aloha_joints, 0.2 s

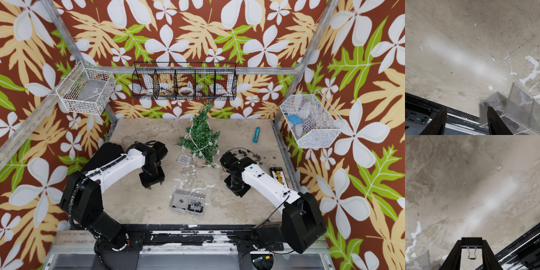R joints 29 78 54 -65 6 77, 198 -213 90, 5 -9 -99, -74 -67 3, 24. L joints -28 93 69 -72 3 -57, 223 173 98, -12 1 -99, 44 -89 -6, 44. Camera -116 -51 891, 64 0 -77, 0 -100 0
[-0.491, 1.627, 1.207, -1.254, 0.046, -0.989, 0.48, 0.502, 1.369, 0.946, -1.142, 0.112, 1.341, 0.26]

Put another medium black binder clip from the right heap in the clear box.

[-0.396, 1.725, 1.287, -1.179, 0.022, -0.995, 0.49, 0.695, 1.292, 0.940, -1.145, 0.151, 1.444, 0.14]
